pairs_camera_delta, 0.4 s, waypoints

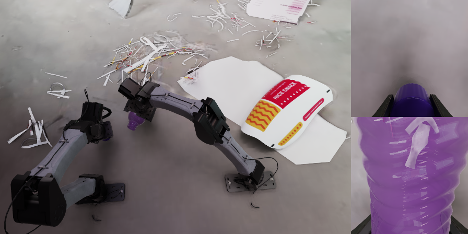R -168 -18 954, -28 26 93, 91 39 16, 79. L -313 68 915, -8 11 99, 96 -24 11, 45. Camera 898, -2 -49 -87

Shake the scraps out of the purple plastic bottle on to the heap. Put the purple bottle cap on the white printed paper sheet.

R: position x=+2 y=-15 z=-23 rotation rx=+0.4 ry=-2.6 rz=+2.0 grip=-11 | L: position x=+1 y=-7 z=-4 rotation rx=+0.7 ry=+0.2 rz=+0.4 grip=-11
